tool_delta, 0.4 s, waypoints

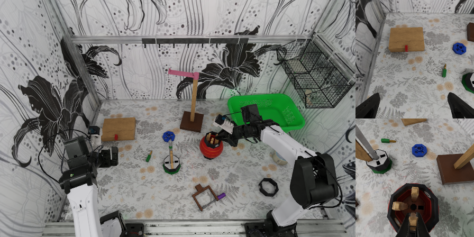R 185 755 505, -69 67 26, 35 0 94, 10. L -292 678 387, 0 67 74, 100 0 0, 91. Camera 919, 0 78 63, 100 0 0

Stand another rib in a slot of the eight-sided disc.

R544494489503503499490 L500500500500500500499
